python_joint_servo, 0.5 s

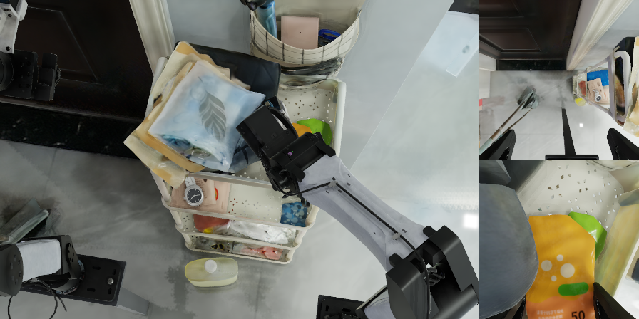R joints 47 89 64 -52 25 14, 266 -109 335, 44 -14 -89, 42 -85 34, 65. L joints 13 76 98 -85 6 12, 268 336 530, 46 1 -89, 1 -100 -1, 94. Camera -78 -53 1299, 32 5 -95, 16 -99 0
right.servo_j([0.813, 1.560, 1.118, -0.912, 0.432, 0.251])
right.gripper.move(0.065)
left.servo_j([0.231, 1.325, 1.707, -1.484, 0.100, 0.202])
left.gripper.move(0.094)

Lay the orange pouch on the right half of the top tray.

right.servo_j([0.814, 1.558, 1.116, -0.913, 0.432, 0.253])
right.gripper.move(0.080)
left.gripper.move(0.095)
